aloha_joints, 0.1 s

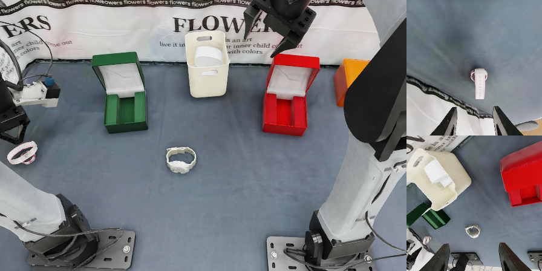R joints 12 107 113 -88 -16 41, 349 -106 224, 7 29 -96, -45 -85 -29, 60. L joints 32 93 67 -66 -13 77, 210 405 91, -15 16 -97, -71 -71 -1, 43. Camera -84 -15 607, 50 3 -86, 4 -100 -1
[0.561, 1.626, 1.163, -1.150, -0.225, 1.338, 0.47, 0.216, 1.873, 1.972, -1.537, -0.273, 0.714, 0.65]

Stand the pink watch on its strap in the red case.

[0.577, 1.635, 1.169, -1.172, -0.255, 1.342, 0.47, 0.216, 1.873, 1.972, -1.537, -0.273, 0.714, 0.65]
